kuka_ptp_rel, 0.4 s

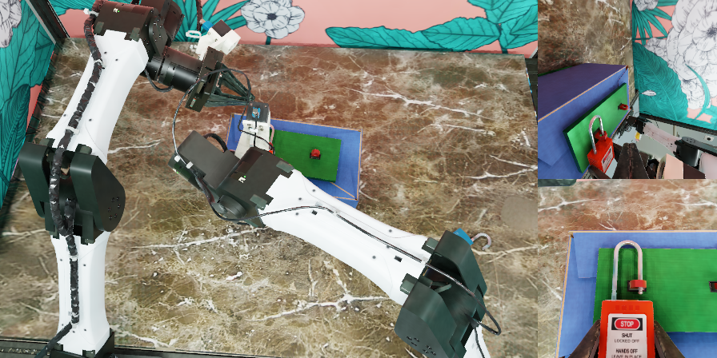R joints 59 123 113 -61 37 60, 340 57 178, 65 -8 -76, -13 -99 -1, 39. L joints -9 135 135 -87 66 -2, 430 82 241, -12 -91 -40, -8 -40 91, 0. Camera -3 3 873, 41 5 -91, 6 -100 -2

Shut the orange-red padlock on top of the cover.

R: GRIP(25.8)
L: PTP_REL {A1 -0.07, A2 -0.93, A3 -1.56, A4 1.47, A5 -0.43, A6 -1.00}
